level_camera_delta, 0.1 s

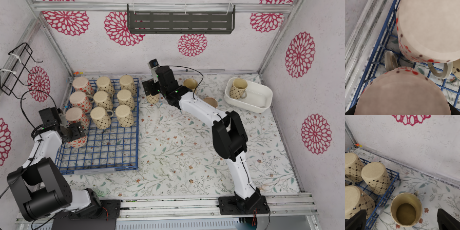R -89 714 630, -48 46 75, 85 3 53, 92. L -450 822 397, -18 88 43, 90 -3 43, 81. Camera 913, 1 85 52, 100 -1 0

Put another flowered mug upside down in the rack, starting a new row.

R505531497493501493500 L501503500501501501459
